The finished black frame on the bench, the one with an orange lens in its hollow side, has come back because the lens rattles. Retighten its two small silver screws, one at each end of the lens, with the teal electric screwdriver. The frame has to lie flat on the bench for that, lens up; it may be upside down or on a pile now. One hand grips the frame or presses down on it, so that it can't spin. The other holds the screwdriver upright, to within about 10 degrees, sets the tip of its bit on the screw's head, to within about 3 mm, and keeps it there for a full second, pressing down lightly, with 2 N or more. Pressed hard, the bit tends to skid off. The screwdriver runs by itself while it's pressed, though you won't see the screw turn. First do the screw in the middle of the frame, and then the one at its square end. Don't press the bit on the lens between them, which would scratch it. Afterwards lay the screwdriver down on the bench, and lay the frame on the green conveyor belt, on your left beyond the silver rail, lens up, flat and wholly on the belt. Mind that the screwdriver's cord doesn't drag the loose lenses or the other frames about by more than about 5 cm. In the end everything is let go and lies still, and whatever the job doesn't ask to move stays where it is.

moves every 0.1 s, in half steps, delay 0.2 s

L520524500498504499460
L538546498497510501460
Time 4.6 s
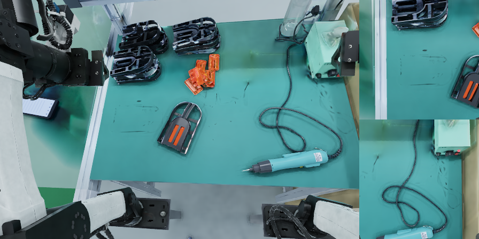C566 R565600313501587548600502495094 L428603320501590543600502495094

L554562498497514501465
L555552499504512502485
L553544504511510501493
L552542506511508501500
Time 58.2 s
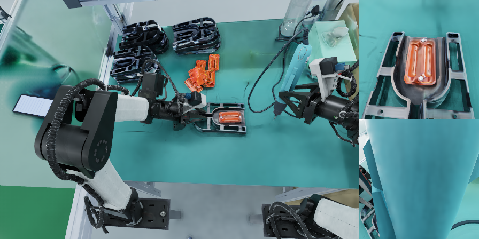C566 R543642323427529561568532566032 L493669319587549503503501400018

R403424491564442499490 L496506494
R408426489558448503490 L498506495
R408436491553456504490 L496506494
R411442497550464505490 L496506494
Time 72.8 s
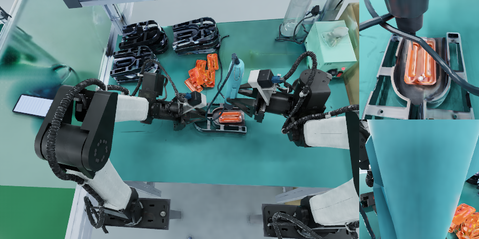C566 R510640322406509534534499594032 L493669319587549503503501400018

R525506483498492499490 L496506494
R526506488498494499490 L496506494
R520500489 L498506495
R510502492500494500490 L498506495
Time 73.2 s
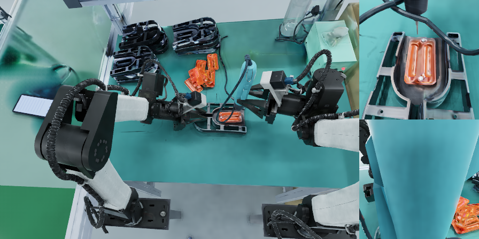C566 R516641321406509534534499594032 L493669319587549503503501400018

R503502493502492501490 L496506494
R503506495501494503490 L496506494
R502508496 L496506494
R503514497 L496506494
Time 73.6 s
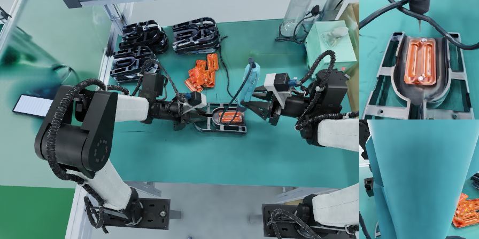C566 R517642320406510534534498594032 L493669319587549503503501400018

R502518496 L498506495
R503514495497496503490 L498506495
R503512495495496502490 L496506494
R501508494495496502490 L496506494
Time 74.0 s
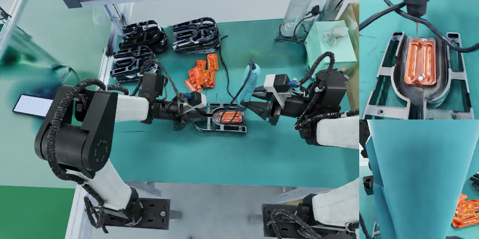C566 R517644321406509534533497594031 L493669319587549503503501400018

R501508494495496502490 L496506494
R501508494495496502490 L496506494
R501508494495496502490 L496506494
R503508495495496502490 L496506494
R502508496495498502490 L496506494
R501506498 L496506494
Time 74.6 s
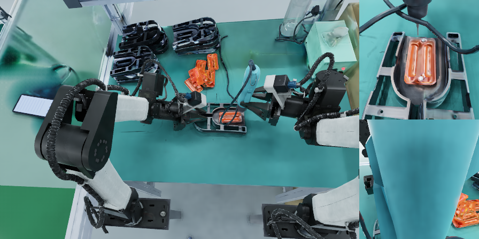C566 R517644320406509533533497594031 L493669319587549503503501400018

L498506495
L496506494
L496506494
L498506495
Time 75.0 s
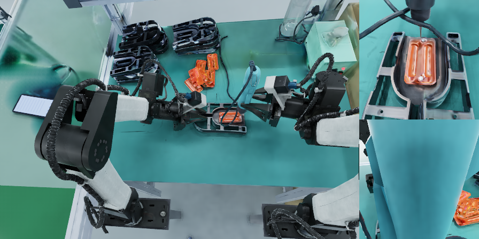C566 R518645320406509532532499595031 L493669319587549503503501400018

R499498497 L498506495
L496506494
R499506497496502500490 L496506494
R500512500492502498490 L496506494
R500512500492502498490 L496506494
R499516502489504499490 L498506495
R499516506492506498490 L496506494
R501518507490506498490 L496506494
R503522508488508497490 L498506495
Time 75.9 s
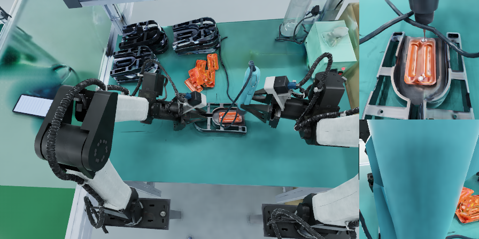C566 R517646319406510532532502595031 L493669319587549503503501400018

R502528510484510497490 L498506495
R502528510484508497490 L496506494
R502528510484508497490 L496506494
R502528510486510498490 L498506495
R503528508486510496490 L496506494
R503528508486510496490 L496506494
R503528508486510496490 L496506494
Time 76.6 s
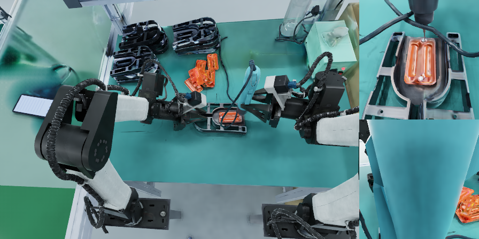C566 R518646319406510531532503595031 L493669319587549503503501400018

R503528508486510496490 L496506494
R501526507486508496490 L496506494
R502526505488508497490 L496506494
R502526505488508497490 L496506494
R502524505488508497490 L496506494
R502526505488508497490 L496506494
R502526505488508497490 L498506495
R502526505488508497490 L496506494
R502526505488508497490 L496506494
R502526505488508497490 L496506494
R502526505488510497490 L496506494
R502506501499504497490 L498506495
R503488499512500497490 L498506495
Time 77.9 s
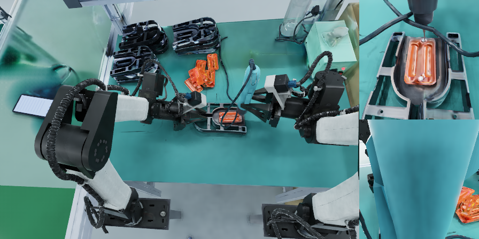C566 R518646320405509531531504595032 L493669319587549503503501400018

R501482498514500498490 L498504495
R502478501519498498490 L496506494
R500480500514500498490 L496506494
R500482500510502498490 L496506494
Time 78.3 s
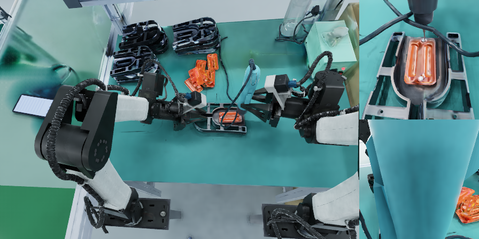C566 R518646320405509531531503595032 L493669319587549503503501400018

R500484500510502498490 L498506495
R500488500510502498490 L498506495
R500490500511502496490 L496506494
R500494500511502496490 L496506494
R500492500510502498490 L496506494
R500492500510502498490 L498506495
R500492500510502498490 L496506494
R500492500511502496490 L496506494
R500492500511502496490 L498506495
R500494500510502498490 L496506494
R500494500508502497490 L496506494
R501494503508502497490 L496506494
R500494504505502498490 L496506494
R500494504 L496506494
R500494504 L496506494
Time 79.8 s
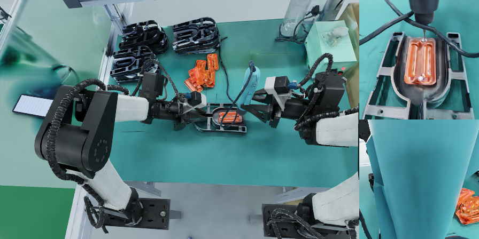C566 R517646319405509531531501595032 L493669319587549503503501400018

R502494505 L496506494
R501494503 L496506494
R500494500 L496506494
R500494500 L496506494
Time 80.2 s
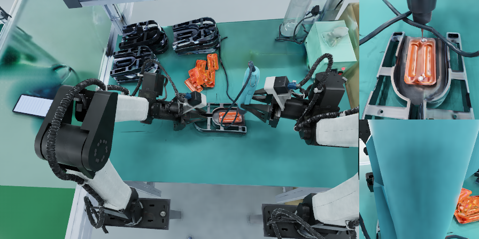C566 R518646320406510532532500595032 L493669319587549503503501400018

R499494497 L496506494
R499494497 L496506494
R497488497 L498506495
R495480496 L496506494
R495486496 L496506494
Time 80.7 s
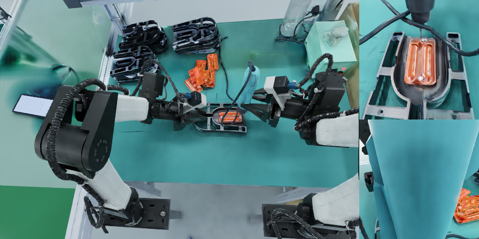C566 R518646320406510533533499594032 L493669319587549503503501400018

R495496496 L496506494
R495508496493498501490 L496506494
R495512496493498501490 L496506494
R495514496493498501490 L498506495
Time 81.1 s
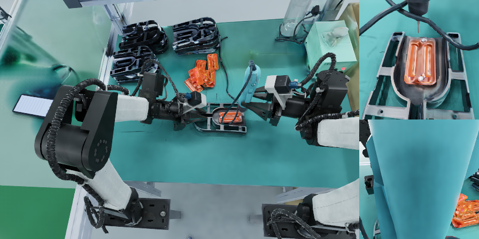C566 R518643320406509533533495594032 L493669319587549503503501400018

R495516496492498503490 L496506494
R495516496492498503490 L496506494
R495516496493498501490 L496506494
R495518496490498502490 L496506494
R495518496490498502490 L498506495
R495518496490498502490 L496506494
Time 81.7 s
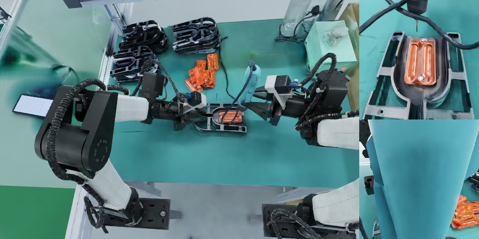C566 R518643320406509533533494594032 L493669319587549503503501400018

R498512495493498501490 L496506494
R499504497 L496506494
L496506494
L498506495
